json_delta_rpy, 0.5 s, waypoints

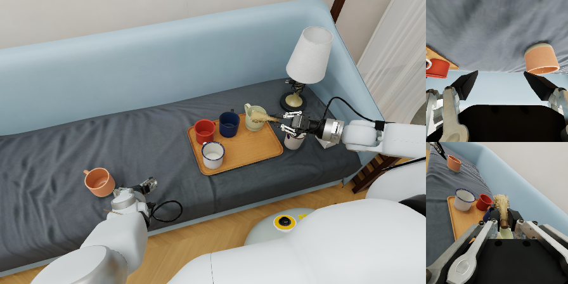R 510 30 230, 67 71 -23, 69 -47 55, 19. L 468 545 120, 71 0 -70, 0 100 0, 97. Camera 12 406 974, 52 -17 -84, -31 -95 0

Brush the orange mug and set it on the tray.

{"right": {"position": {"x": 0.0, "y": -0.1, "z": 0.0}, "grip": 0.00}, "left": {"position": {"x": 3.8, "y": 122.0, "z": -4.4}, "rotation": {"roll": 0.6, "pitch": -1.9, "yaw": 17.2}, "grip": 0.99}}
